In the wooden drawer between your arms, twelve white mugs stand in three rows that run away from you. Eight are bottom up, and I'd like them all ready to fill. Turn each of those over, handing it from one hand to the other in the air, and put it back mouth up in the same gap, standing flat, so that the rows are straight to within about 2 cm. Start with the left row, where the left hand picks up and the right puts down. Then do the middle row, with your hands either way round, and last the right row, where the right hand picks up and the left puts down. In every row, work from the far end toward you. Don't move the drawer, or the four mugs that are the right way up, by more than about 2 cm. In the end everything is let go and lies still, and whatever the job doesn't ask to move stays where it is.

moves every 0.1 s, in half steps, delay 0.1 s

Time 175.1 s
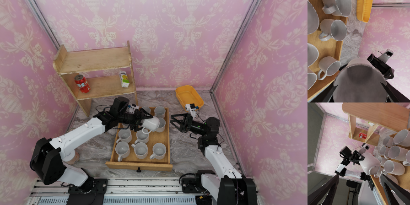C551 R523645346407499536509596526094 L496661352584552517548416525074

R527520519483500500500 L498522491528514554490
R526520521481500502500 L500520493528514554490
R526516521483500500500 L498520494527514552490
R526514521486500501500 L495520494527512552490
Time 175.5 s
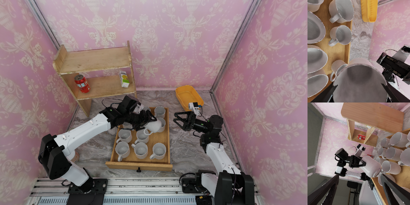C551 R527645348407500537509597524094 L499663351570569520568428509074

R525516523486500501500 L494520495528512554490
R525516523486502501500 L495518496527512555490
R525512523490502500500 L494518499527512555490
R525510523491502502500 L493518500527512555490
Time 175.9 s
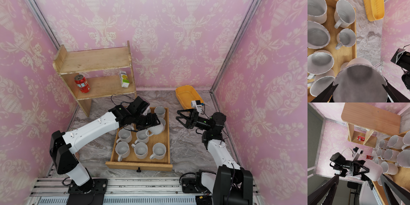C551 R531644352408501538510597523094 L502665350554580525584446495074

R525514523488502501500 L489520498527510555490
R525516523487502502500 L490522500527510555490
R525514523487502502500 L488522501527510555490
R524516525485502504500 L491526504525510553490
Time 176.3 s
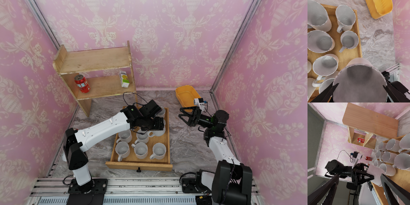C551 R535643355408501540511597523094 L506669349534588534594471482074

R524516525485502504500 L492528506526510551490
R525514523485502504500 L493536508521508544490
R524514522485502504500 L495536506518506537490
R519516518485500504500 L492528509513504528490
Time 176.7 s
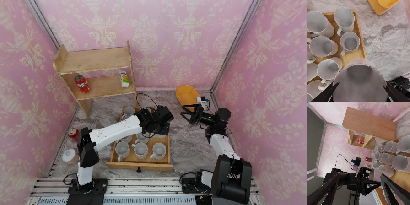C551 R537642358409501541511597522094 L510674349521589540596488475074

R514522515485500504500 L486522511509502521490
R510526513484500505500 L483516510506500515490
R508526511484502505500 L483514510504498512490
R508526511484502505500 L484514509503498510490
